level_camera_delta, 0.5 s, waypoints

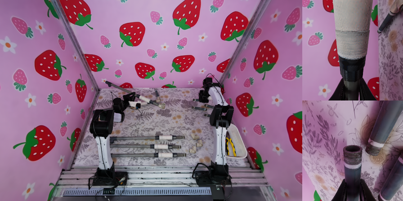R 407 843 700, 3 95 32, -14 32 -94, 21. L -148 747 687, 53 1 85, 3 100 -3, 22. Camera 894, -1 77 64, 100 2 0

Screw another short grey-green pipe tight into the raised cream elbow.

R500468506512493499479 L500500500500500500478
